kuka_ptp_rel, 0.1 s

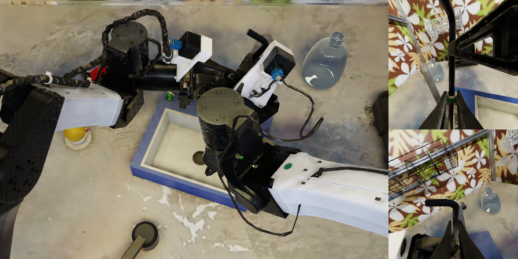R joints 47 99 52 37 65 33, 391 -94 211, 95 -29 -8, -30 -87 -40, 11. L joints -26 130 77 49 63 12, 411 -64 144, -1 -100 -4, -99 1 -14, 18. Camera 4 0 696, 48 0 -88, 0 -100 0

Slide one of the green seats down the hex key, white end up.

R: PTP_REL {A1 0.04, A2 0.35, A3 0.01, A4 0.30, A5 0.04, A6 0.02}
R: GRIP(0.0)
L: GRIP(16.0)
